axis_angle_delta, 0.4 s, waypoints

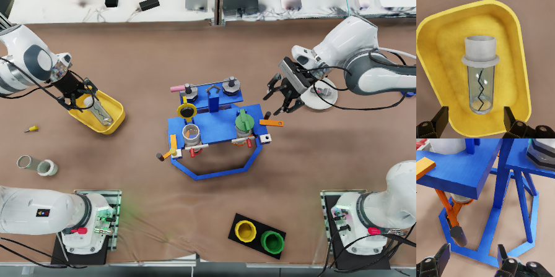R 362 -182 214, -30 56 -78, 89 46 -1, 64. L 427 546 122, -18 -16 -97, 68 -73 0, 72. Camera -14 30 934, 33 2 -94, 0 -100 -2

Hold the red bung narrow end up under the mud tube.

right position: -2.6 1.6 -0.9; rotation: 0.48 0.12 0.87 2.0; gripper: 6.4
left position: 0.0 0.0 0.0; rotation: -0.20 0.98 0.05 0.1; gripper: 7.2
